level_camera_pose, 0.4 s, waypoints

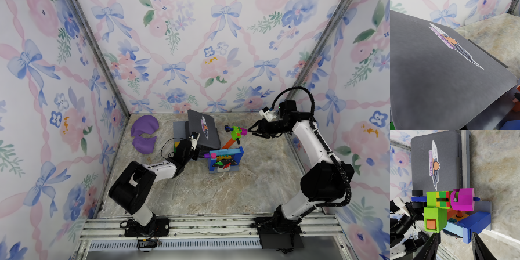R 292 650 503, -65 69 32, 74 67 6, 43. L 5 772 502, 41 45 79, 88 3 -48, 0. Camera 900, 0 78 62, 100 0 0
R573662376435569532574567506043 L501693376541545579588503452000

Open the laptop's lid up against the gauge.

L504680378545532583588501452000
